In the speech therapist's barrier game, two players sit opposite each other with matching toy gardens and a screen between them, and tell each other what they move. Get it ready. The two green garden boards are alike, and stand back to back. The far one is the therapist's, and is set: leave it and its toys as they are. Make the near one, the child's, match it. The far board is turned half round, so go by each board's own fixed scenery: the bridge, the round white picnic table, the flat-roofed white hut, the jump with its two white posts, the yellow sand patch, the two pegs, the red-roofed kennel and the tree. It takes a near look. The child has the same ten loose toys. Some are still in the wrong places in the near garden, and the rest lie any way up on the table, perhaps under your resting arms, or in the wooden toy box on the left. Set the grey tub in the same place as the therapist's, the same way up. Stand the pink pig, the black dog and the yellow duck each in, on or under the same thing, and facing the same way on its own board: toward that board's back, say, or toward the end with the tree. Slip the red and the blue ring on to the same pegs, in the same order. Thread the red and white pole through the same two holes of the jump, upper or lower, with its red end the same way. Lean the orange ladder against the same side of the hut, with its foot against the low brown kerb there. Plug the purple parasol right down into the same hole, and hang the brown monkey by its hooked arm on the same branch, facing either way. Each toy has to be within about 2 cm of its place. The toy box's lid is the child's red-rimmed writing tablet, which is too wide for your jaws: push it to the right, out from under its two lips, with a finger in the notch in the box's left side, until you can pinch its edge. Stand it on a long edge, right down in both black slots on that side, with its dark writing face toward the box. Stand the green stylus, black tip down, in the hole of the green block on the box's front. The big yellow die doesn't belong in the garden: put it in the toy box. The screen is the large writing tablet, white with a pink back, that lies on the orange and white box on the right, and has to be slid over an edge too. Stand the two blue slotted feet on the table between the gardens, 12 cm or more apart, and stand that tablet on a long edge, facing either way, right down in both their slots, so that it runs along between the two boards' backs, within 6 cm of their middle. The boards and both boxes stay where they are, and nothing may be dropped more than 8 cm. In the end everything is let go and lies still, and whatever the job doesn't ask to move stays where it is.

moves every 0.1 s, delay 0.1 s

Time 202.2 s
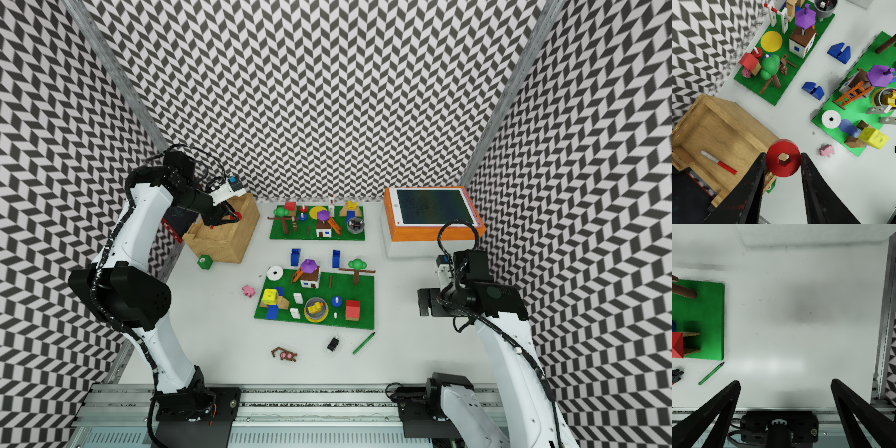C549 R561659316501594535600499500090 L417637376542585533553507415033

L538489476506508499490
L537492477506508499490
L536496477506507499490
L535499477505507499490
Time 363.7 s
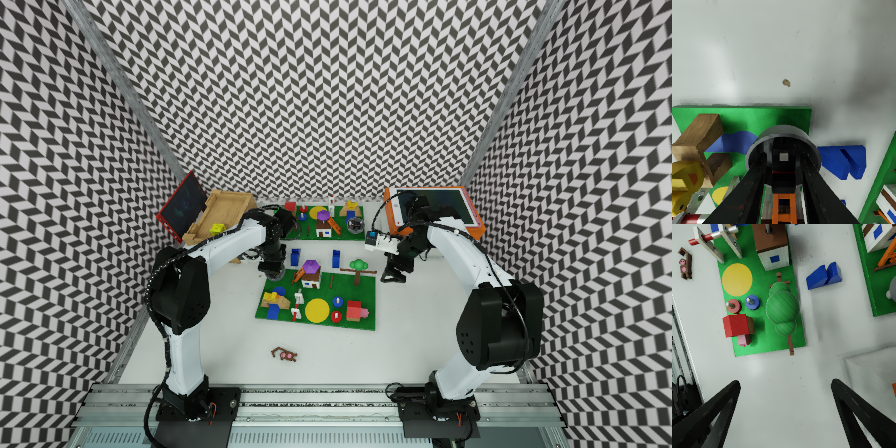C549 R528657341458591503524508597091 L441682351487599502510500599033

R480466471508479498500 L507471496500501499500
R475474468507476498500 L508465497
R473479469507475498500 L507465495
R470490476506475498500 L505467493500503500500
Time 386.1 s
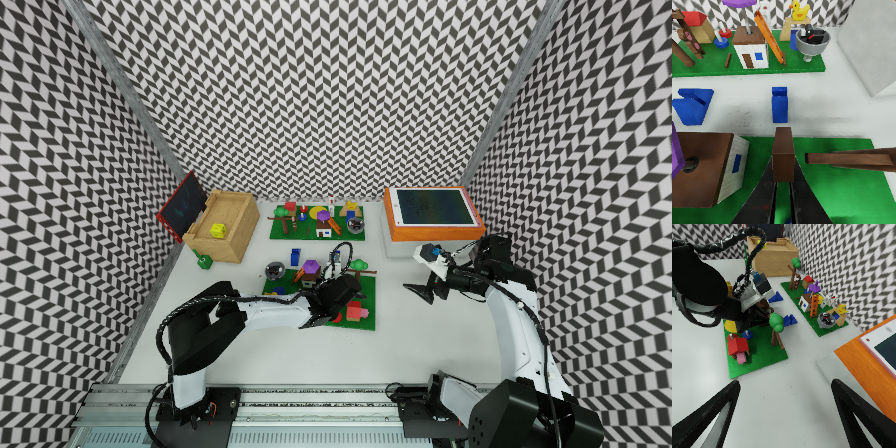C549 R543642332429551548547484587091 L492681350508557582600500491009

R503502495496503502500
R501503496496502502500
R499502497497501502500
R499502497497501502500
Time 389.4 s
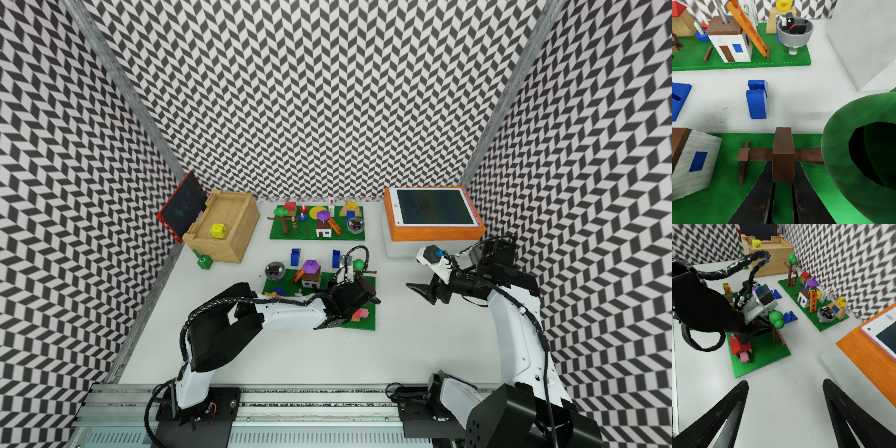C549 R545643331430552549552489585063 L501683348508558581599500490021

R525498527494511493460
R528499527493512493462 L496494493
R531499530492514493481 L493488485499499501500
R537498537491516493500 L489482478499498501500
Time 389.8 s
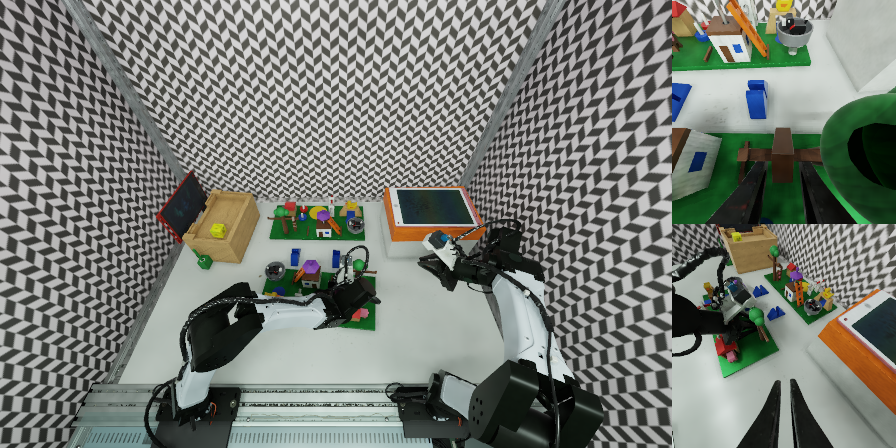C549 R551641339436556552559492580006 L501683348508559581599500490030

R532500530493513493500 L489479479
R533500530493514493500 L491473480499498497500
R535500531493514494500 L493473481498498494500
R539498536493516494500 L494475477497499493500
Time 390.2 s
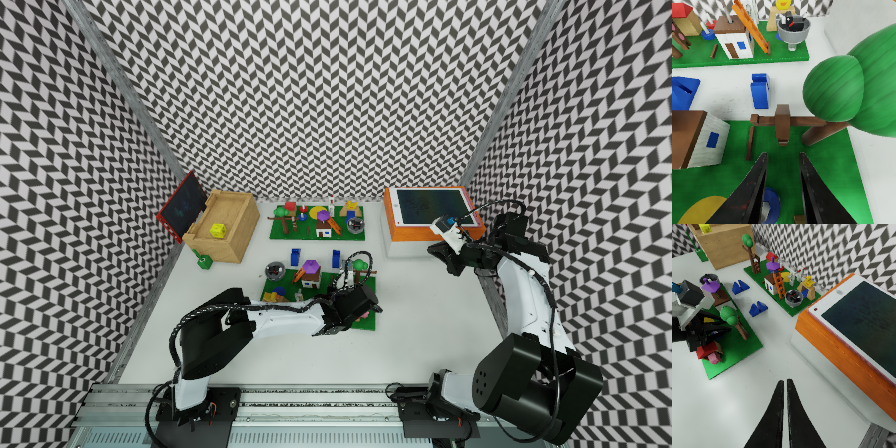C549 R559641348444562555567495574003 L500680342508560580599501490030

R533500530494514494500 L495480479497500494500
R533501529494514494500 L491480483496500491500
R535500531494515494500 L485479487494499488500
R540499536494516494500 L482477488493498485500
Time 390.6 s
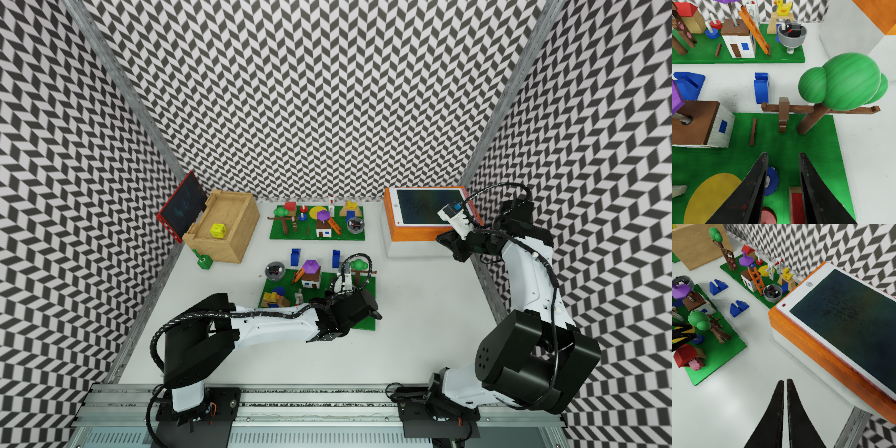C549 R568640357453566558575497566003 L499675337511560579599495490030

R533501527495513495500 L489479490494499486500
R533503526495514496500 L490482494493499485500
R535503527494515496500 L488486497492499484500
R540503534494517496500 L486486498491498482500
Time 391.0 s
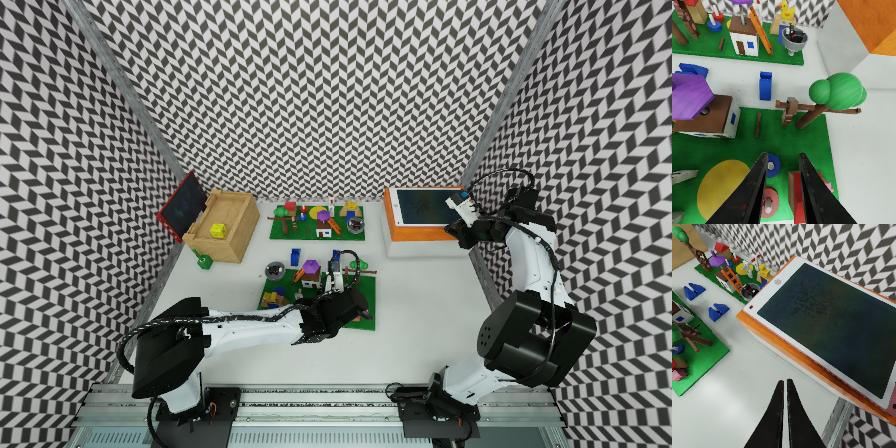C549 R576639366461570560582497557003 L496671334517562577598484492030

R543505535493518496500 L490481499492499480500
R543507532493519496500 L494479499492499478500
R544507532493520496500 L496481499492500478500
R533507521494515496500 L498485498494500483500
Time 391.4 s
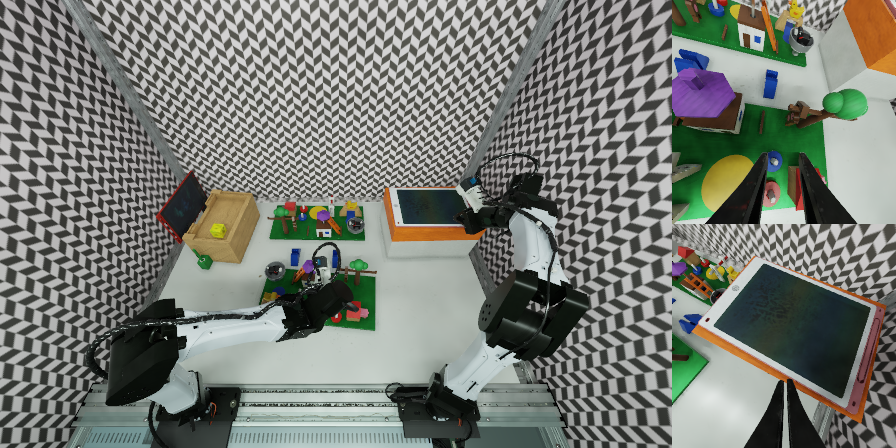C549 R586639377471572562589498545003 L492668334524564573595469496030

R533507522495516496500 L500485499494501483500
R535507523495517497500 L501483500494501482500
R541506531496519496500 L499481502493501480500
R534508523496515497500 L500482502495501483500
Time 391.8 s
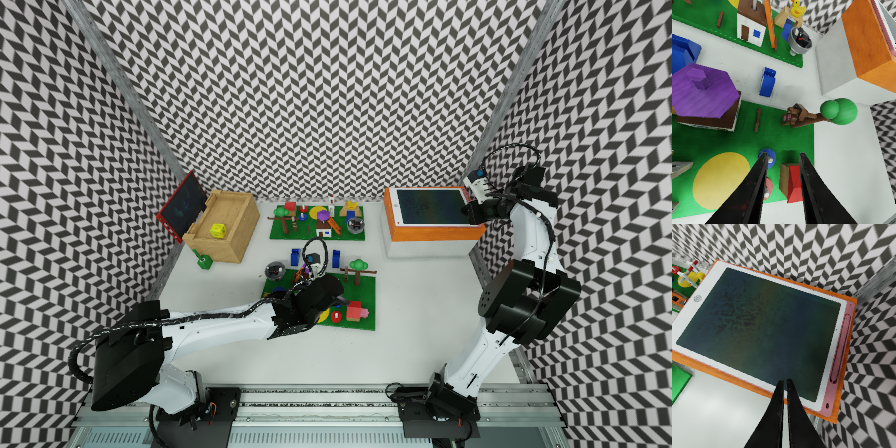C549 R594640385480574564594498533003 L491666335531564570590457499030

R534509522497516497500 L503480502495502482500
R535507524499517496500 L505480503495502481500
R540504531501519495500 L504478505494502479500
R541509535501520495500 L508469513495503474500
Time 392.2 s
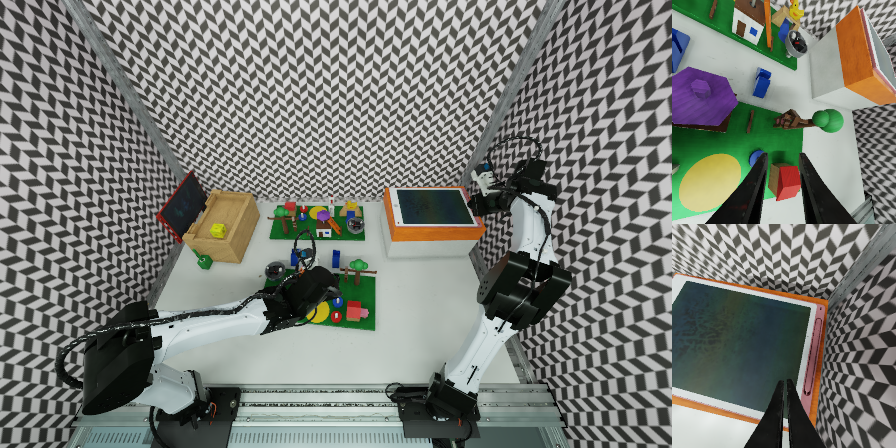C549 R602641392488575565598497520003 L491663337539563567584445502030

R541512536502521496500 L513461518495504470500
R532521524500518497500 L517455523496505468500
R523527510497515498500 L521450525497507467500
R516522504498511498500 L521454518499507473500
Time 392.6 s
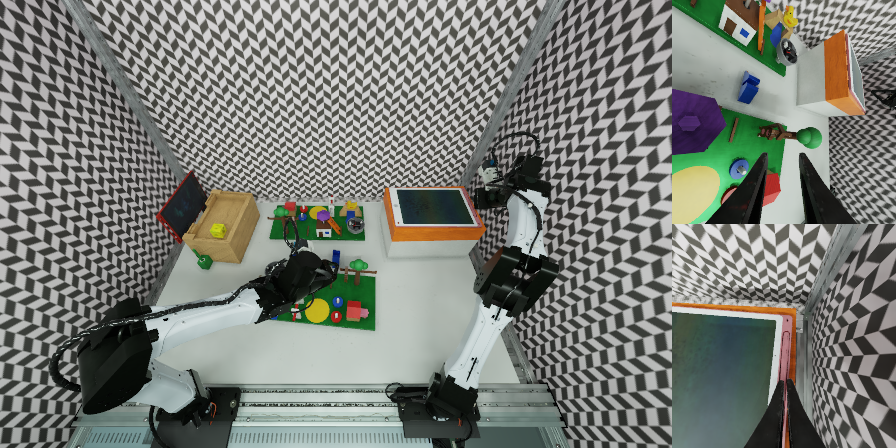C549 R611644400498575567600497507003 L491659343550558565572431507030

R513513504499508497500 L523456521499508474500
R512502505501506495500 L522461522498509475500
R510498504501504495500 L518467520498509479500
R509499504501504495500 L518466524499509478500
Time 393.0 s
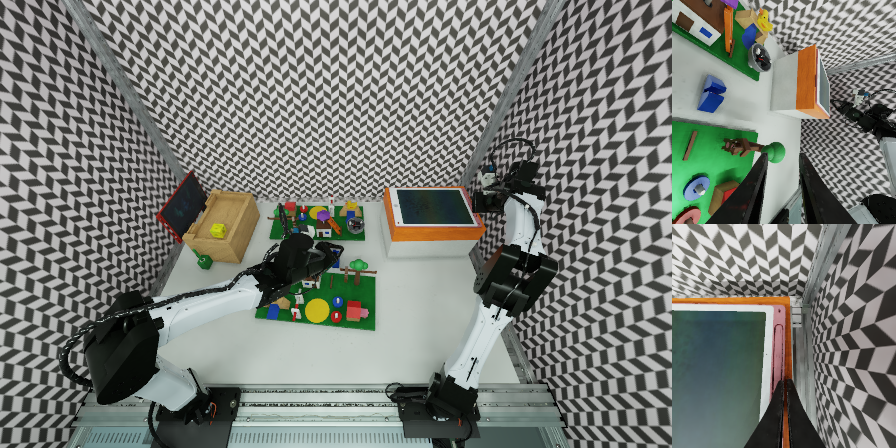C549 R612650400501577564600499501003 L496649353564545562553415507030

R509499504501504496500 L520463525500511477500
R509499504501504496500 L520463526501510478500
R507499503501503496500 L519466529501511479500
R504499503500502497500 L520468530502512479500
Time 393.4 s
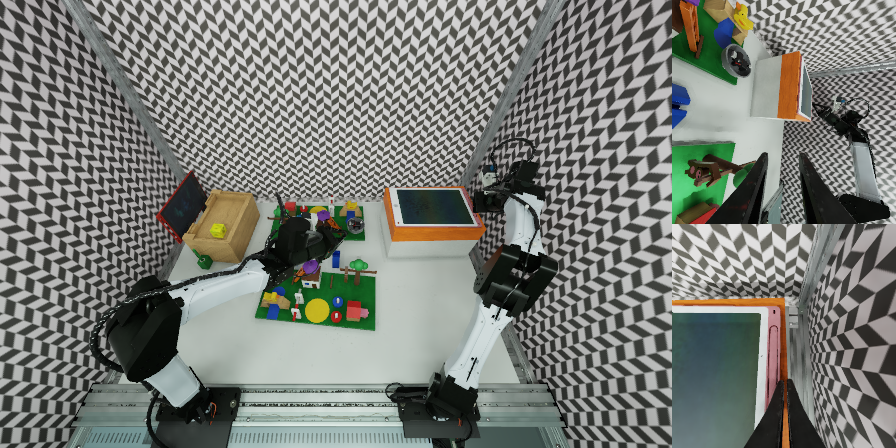C549 R614650401504576565600497499003 L500644363573535559538408507030

R502500502 L521469533502513479500
L520475534504513479500
L520478533505514480500
R500498501 L521480533506515480500
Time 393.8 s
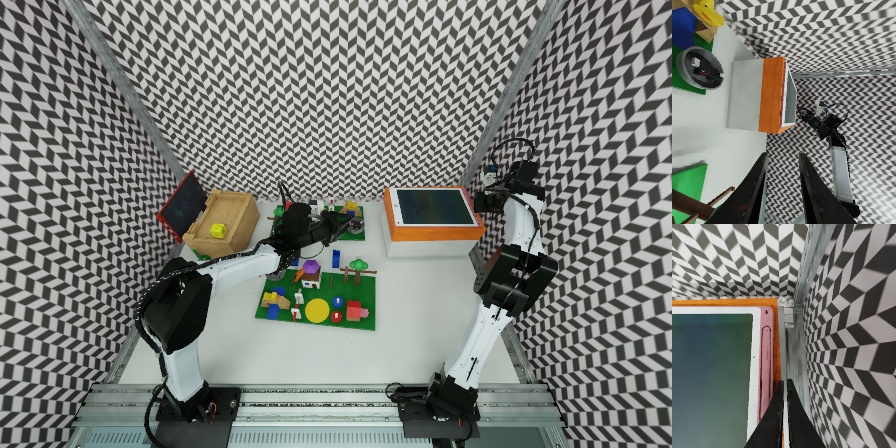C549 R615650401507576564600494496003 L506642376581522554523403505030

R500498502 L516479522506513484500
L512486519505511486500
R499504500 L511493519505510488500
R498508499 L512498524505510488500
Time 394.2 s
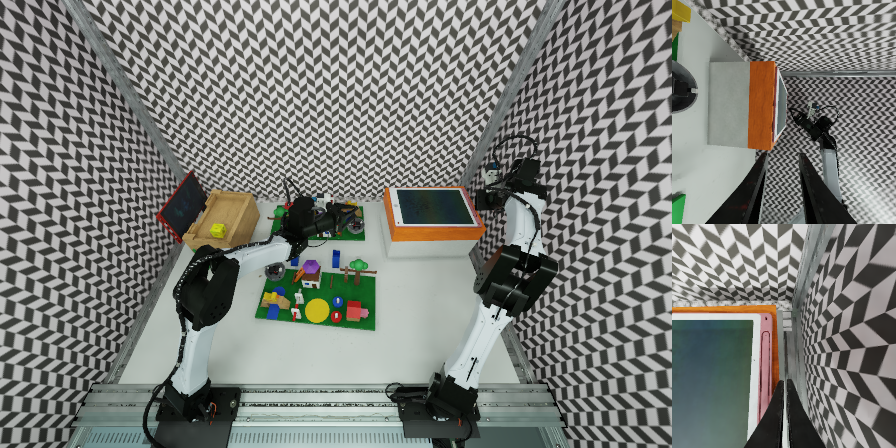C549 R616648401508575566600493496003 L510643385586512549512401503030

R498508498 L509503521503509491500
R498507498 L508505513502508493500
R498504498 L509501507503507494500
R498503499 L510496504504507494500
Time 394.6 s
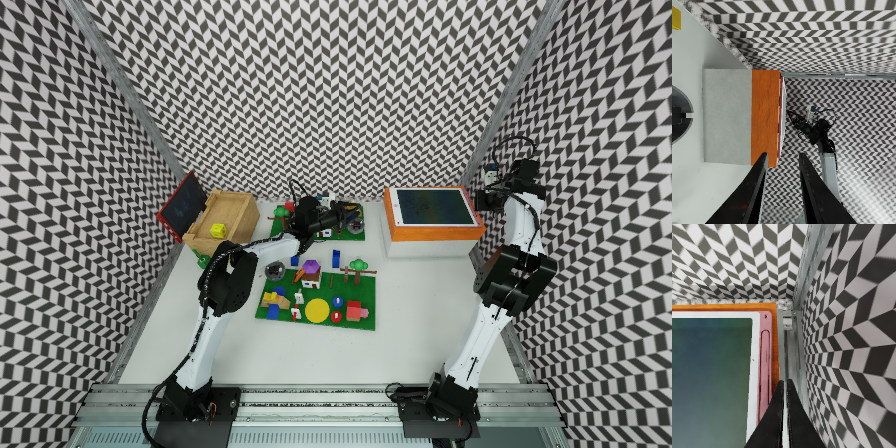C549 R616649401507576565600494496003 L514650394589506545505400503030

R499503499 L510497502504506495500
R499503499 L509498500503506496500
R499502500 L508497499503505497500
R499502500 L507495498503505497500
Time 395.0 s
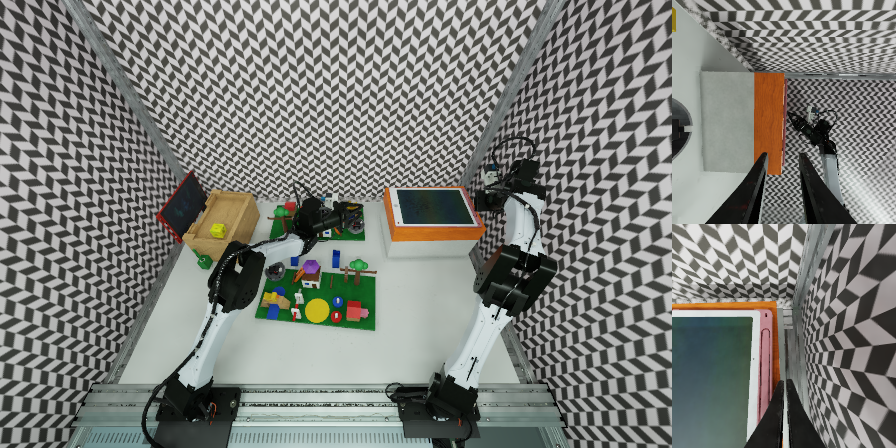C549 R615649401507576565600494496003 L517653397590504544503400502030

L507494498503505497500
L507495498503505497500
L507496498503505497500
L506496497502505497500
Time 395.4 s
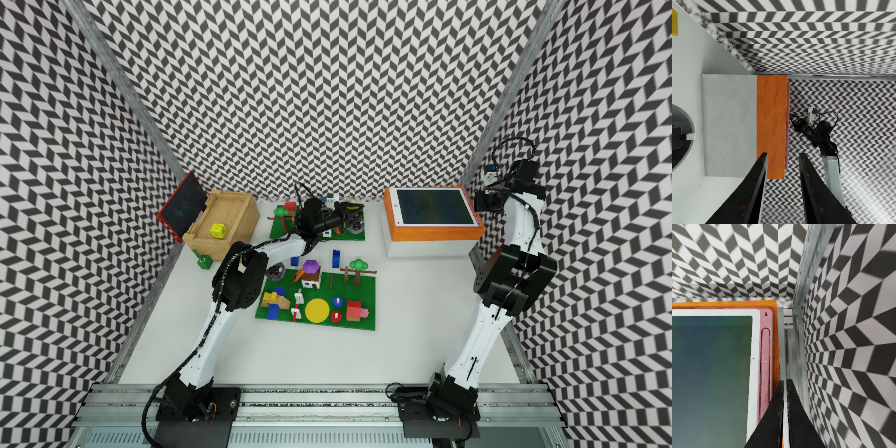C549 R615649401507576564600494496003 L518655399590503544503400502030

L504493496502505497500
L503490495503505497500
L503488495503505497500
L503488495503505497500
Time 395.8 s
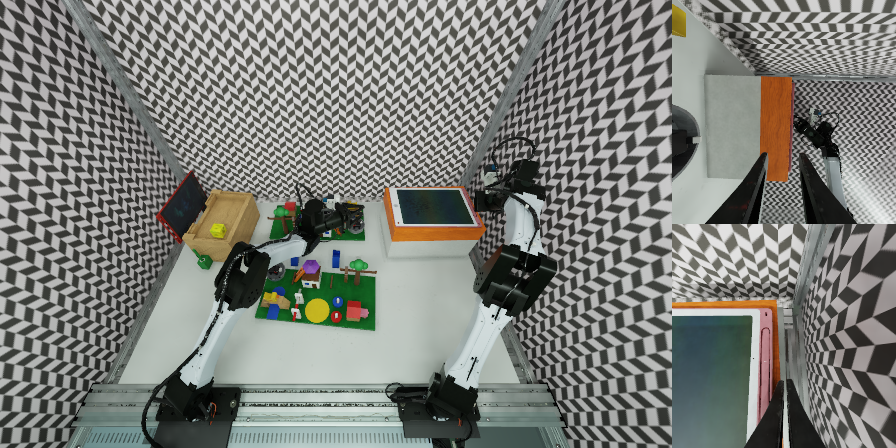C549 R615649401507576564600494496003 L518657399590503544502400502030

L503489495503505498500
L503491495503504498500
L502495496502503499500
L501498498
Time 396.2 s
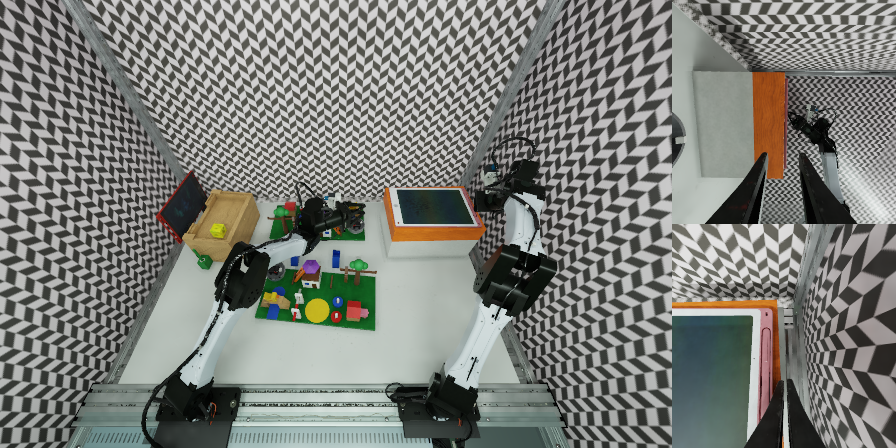C549 R615649401507576564600494497003 L519654398591501541501400500030

hold
hold
hold
hold
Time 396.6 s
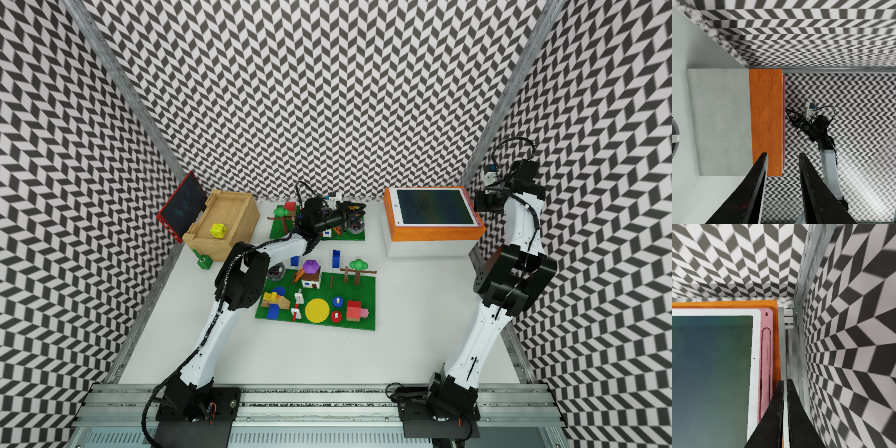C549 R615649401507576564600494497003 L519653398592500539500400499030

R500502500
R500504500
R500505501500500501500
R501501503
R502500502
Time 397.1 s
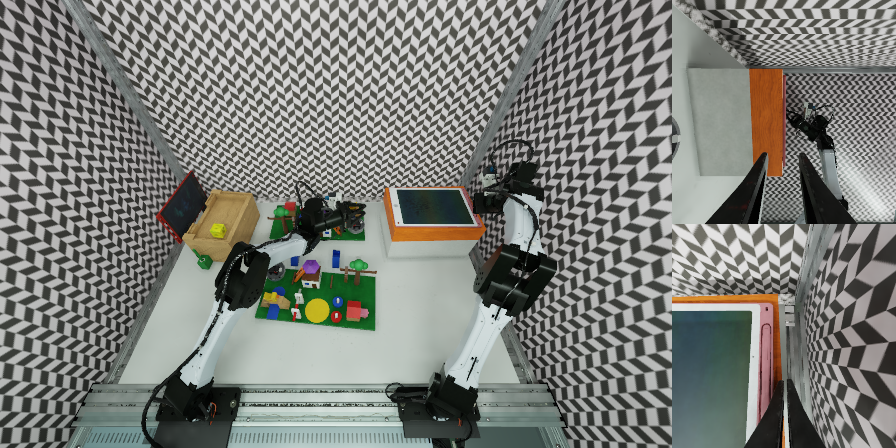C549 R615651401506577563600495497003 L519654398592500539500400499030

R502500502
R502500502
R501500502
R501500502
R501500502
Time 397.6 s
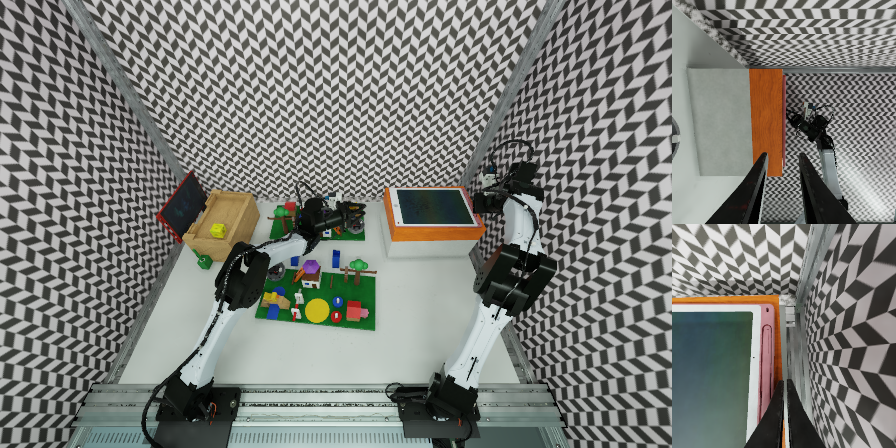C549 R615651401505577564600495497003 L519653398592500539500400499030

hold
hold
hold
hold
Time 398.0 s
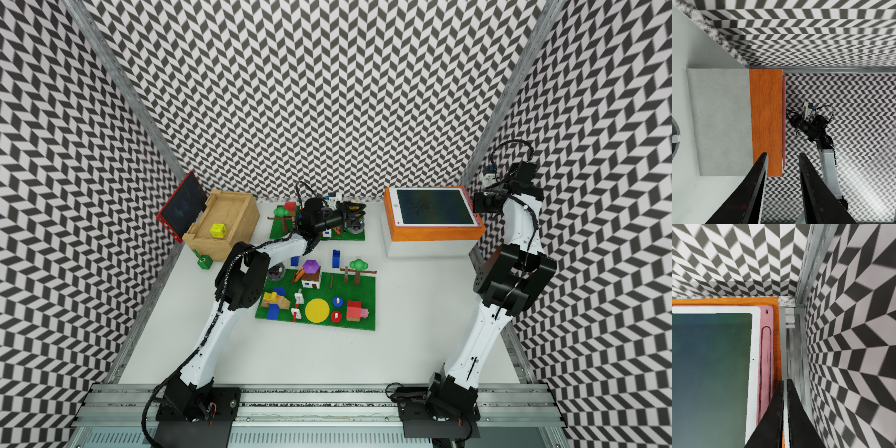C549 R615651401506576564600495497003 L519653398592500539500400499030

hold
R495500502499499500500
R490500504499498500500
R482501507499496500500
R474502509499494500500
R468503511499493500500
R464504511498493500500
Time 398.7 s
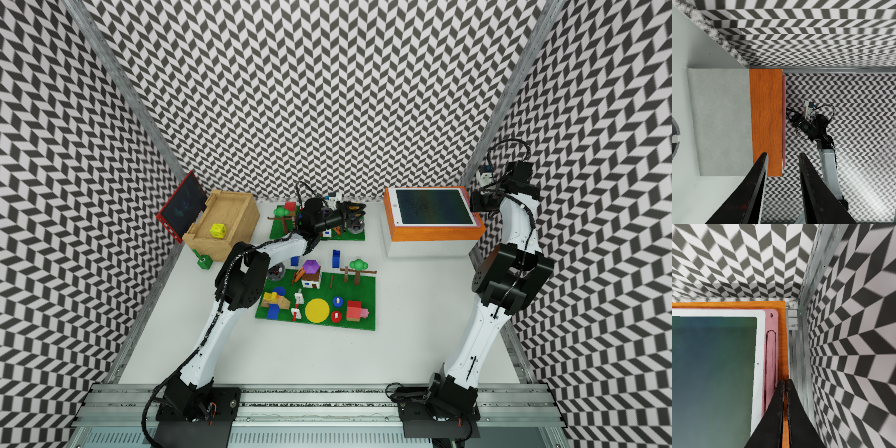C549 R613651403505576565600495498002 L519653398592500539500400499030

R462504511498492500500
R462504510498492501500
R463504508497492501500
R463504506497492501500
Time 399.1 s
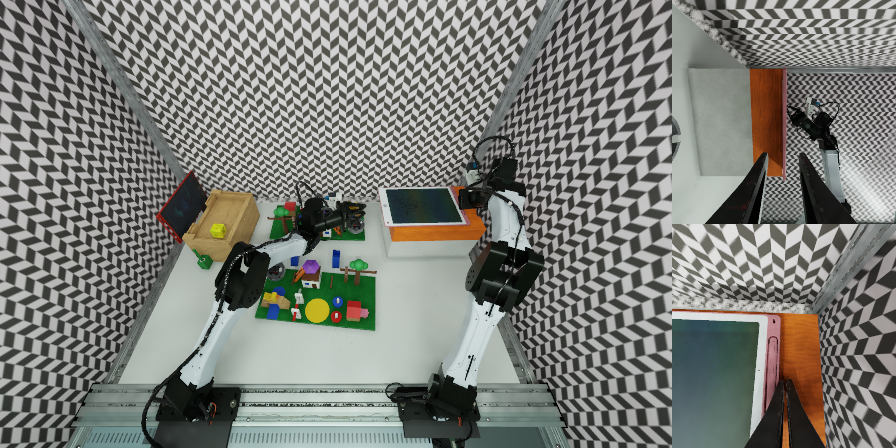C549 R603651407501576566600494505002 L519654398592500539500400499030

R465504505497493501500
R467504503497493501500
R475504500497495502500
R483503498497496502500
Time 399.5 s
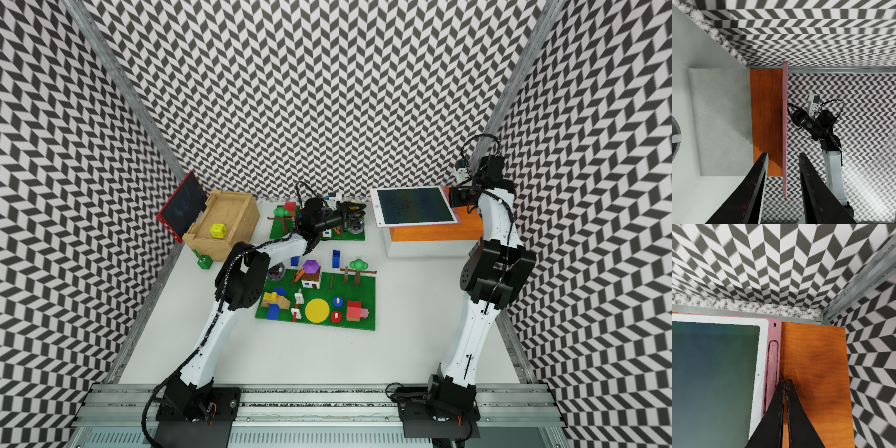C549 R596651409498575566599494510002 L519654398592500539500400499030

R491493495499498501500
R494483493501498500500
R496474491503499500500
R498465489504499499500
R498465489504499499500
R496466490504499499500
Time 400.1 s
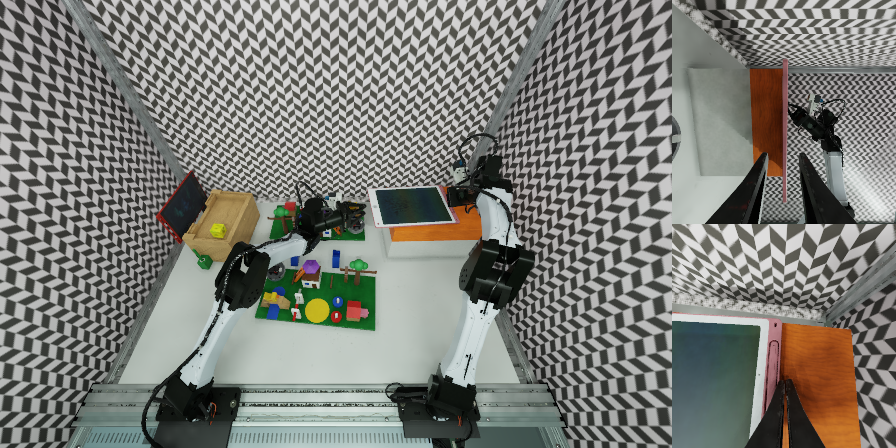C549 R595651410497575566599494511002 L519654398592500539500400499030

R495467492505499499500
R496469493504499499500
R497470493504499499500
R497471494504499499500
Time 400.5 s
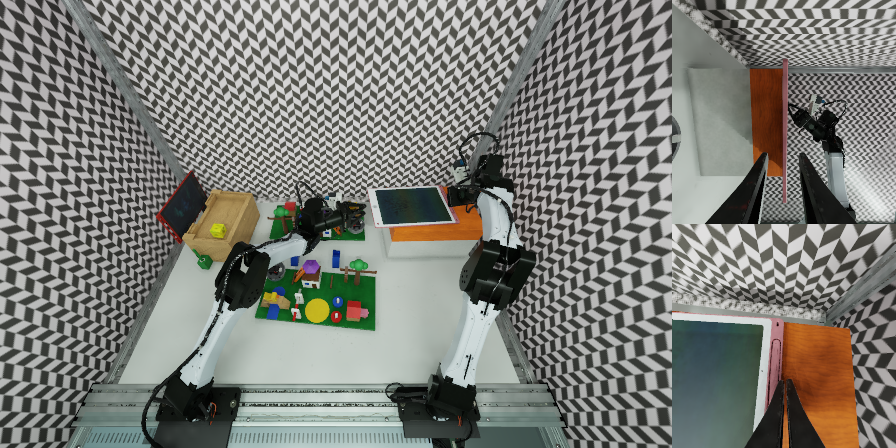C549 R594650409497576565599494511002 L519654398592500539500400499030

R497472495505499498500
R499476498504500498500
R500487500503500499500
hold
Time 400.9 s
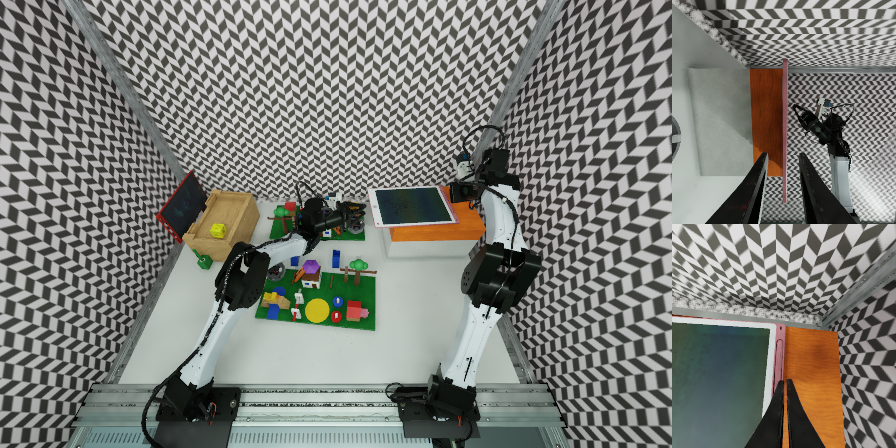C549 R593642407497573569599493511002 L519654398592500539500400499030

R501509501
R500509501
R501509501
R501509501
R501508501
R501506501
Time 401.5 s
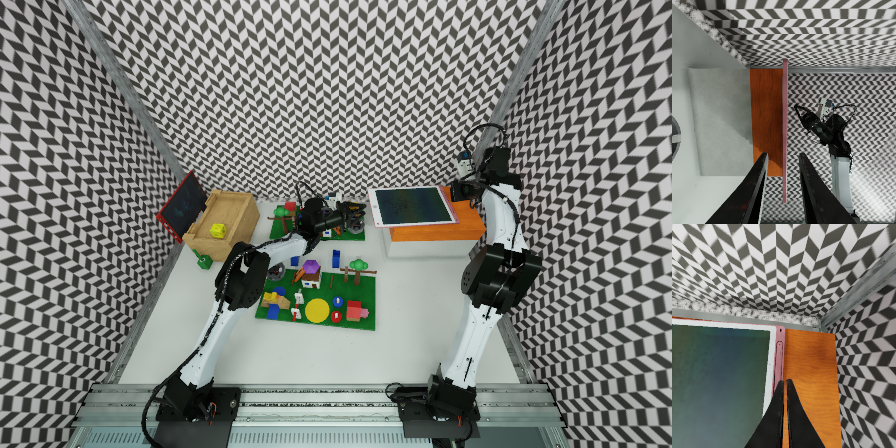C549 R593641407497572569599493511002 L519654398592500539500400499030

R501505501
R501504502
R501503502
R501502502
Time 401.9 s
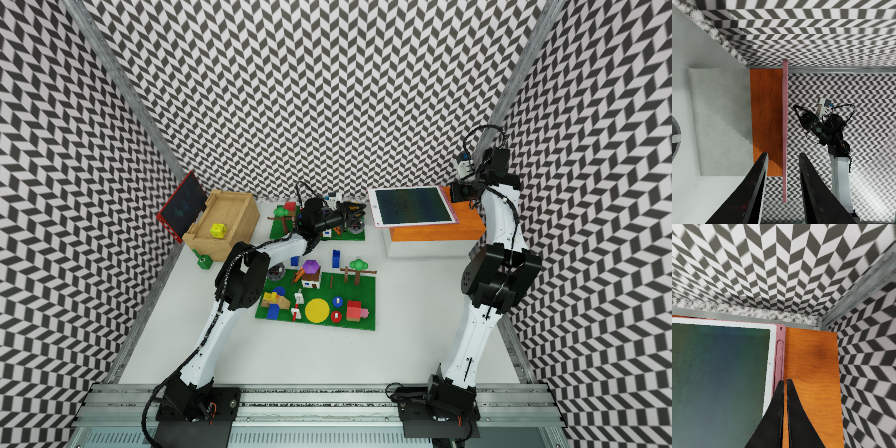C549 R593642407497573569599493512002 L519654398592500539500400499030

R501502501
R501502501
R501502501
R500502501
hold
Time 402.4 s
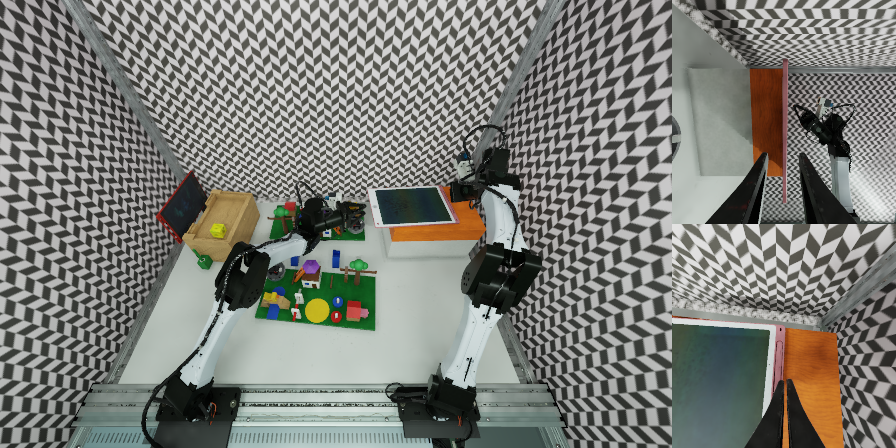C549 R593642407497573569599493511002 L519654398592500539500400499030

hold
R500497500
R500497500
R500497500
R497494499501498499500 L495490496498497501540
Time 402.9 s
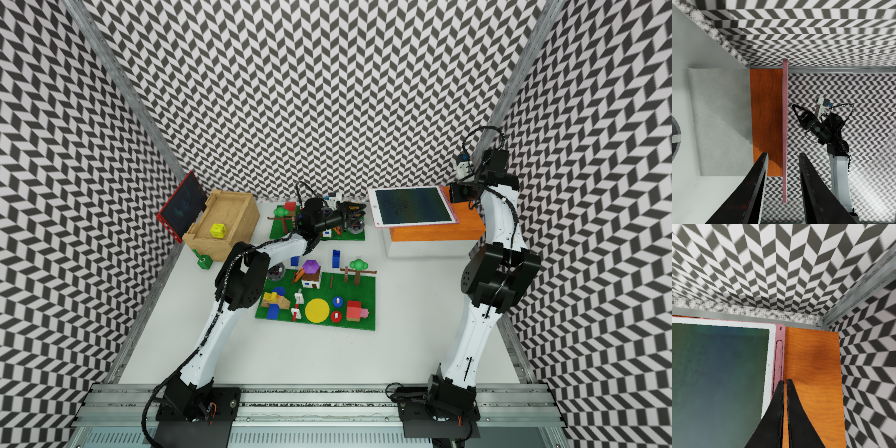C549 R593643407497573568599493512002 L519654398592500539500400499030

R494490498501496500500 L490480492496494502540
R499490490499496500500 L485467487497491501530
R505490482497497501500 L481446484501489499509
R510495476495498501500 L483431483505490497505
